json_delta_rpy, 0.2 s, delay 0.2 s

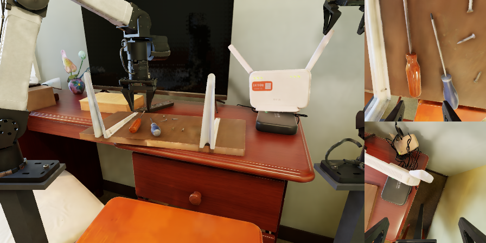R 278 -447 310, 45 0 -89, -1 -100 0, 95. L 246 149 92, -3 3 -100, -4 -100 -2, 49. Camera -408 1 289, 94 2 -35, 2 -100 -1

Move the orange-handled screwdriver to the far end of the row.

{"left": {"position": {"x": -0.1, "y": 4.5, "z": -16.7}, "rotation": {"roll": 0.2, "pitch": 0.3, "yaw": 0.6}}}
